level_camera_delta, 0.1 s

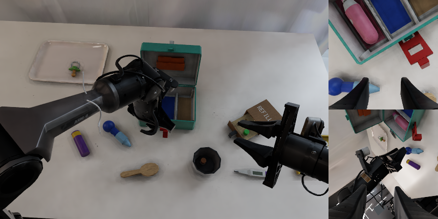R 162 437 197, -74 38 56, -9 76 -64, 32. L -43 581 304, -3 99 13, 80 10 -60, 36. Camera 693, 0 87 50, 100 -1 0

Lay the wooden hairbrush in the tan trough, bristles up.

R500500500500500500501 L504497460495524502499
